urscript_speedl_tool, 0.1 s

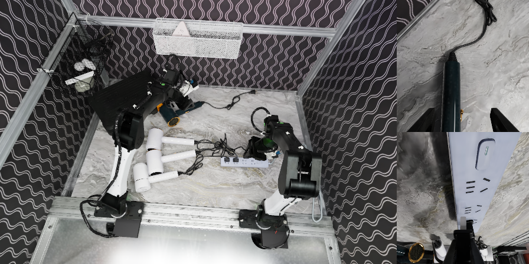R 234 907 416, -44 90 1, -4 -1 -100, 13. L -34 878 701, 56 77 31, 52 -3 -86, 62. Camera 988, 1 86 51, 100 -1 0

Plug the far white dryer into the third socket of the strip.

speedl(in_tool([-0.001, -0.005, -0.001, 0.00, 0.00, 0.00]), a=5) # right
rq_move(255) # right
speedl(in_tool([0.000, 0.000, 0.000, 0.00, 0.00, 0.00]), a=5) # left
rq_move(87) # left
